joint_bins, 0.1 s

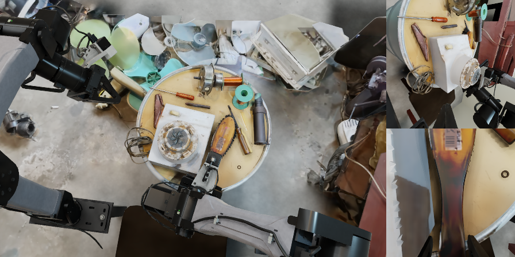R joints 80 100 57 -49 26 96, 116 -39 28, 41 -11 -90, -27 -96 -1, 45. L joints 1 97 81 -83 45 12, 277 191 177, -10 -70 -71, -9 -70 71, 0. Camera 53 -21 822, 26 3 -97, 12 -99 0

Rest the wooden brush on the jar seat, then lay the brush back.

129 127 129 127 128 129 127 128 128 128 128 128 128 0
